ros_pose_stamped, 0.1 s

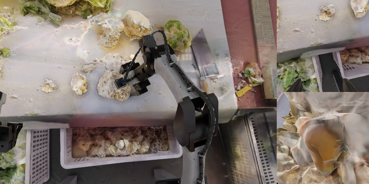R 414 -34 19, -18 50 -84, 88 46 8, 93. L 251 313 194, 39 -8 -92, -17 -99 1, 57. Camera 201 39 771, 23 -16 -96, -5 -99 15
right_pose: {position: {x: 0.4142, y: -0.0345, z: 0.0190}, orientation: {x: -0.488, y: -0.827, z: -0.178, w: 0.216}}
right_gripper: {position: 0.0926}
left_pose: {position: {x: 0.2509, y: 0.3128, z: 0.1936}, orientation: {x: 0.976, y: -0.082, z: 0.202, w: 0.023}}
left_gripper: {position: 0.0572}

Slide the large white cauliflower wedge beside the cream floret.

right_pose: {position: {x: 0.4212, y: -0.0458, z: 0.0234}, orientation: {x: -0.498, y: -0.821, z: -0.182, w: 0.213}}
right_gripper: {position: 0.0932}
left_pose: {position: {x: 0.2508, y: 0.3128, z: 0.1933}, orientation: {x: 0.976, y: -0.082, z: 0.201, w: 0.023}}
left_gripper: {position: 0.0573}
